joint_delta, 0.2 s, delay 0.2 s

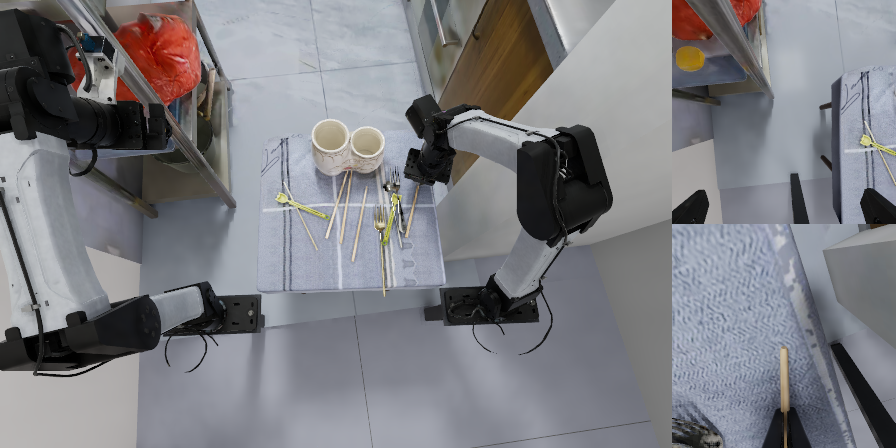R joints 22 110 68 -49 -1 40, 306 -185 13, -2 1 -100, -32 -95 0, 4. L joints 12 77 97 -83 5 12, 281 353 310, 46 1 -89, -2 -100 -2, 95. Camera -43 43 804, 30 -2 -96, -4 -100 1

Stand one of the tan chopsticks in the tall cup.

R530364524426534456496
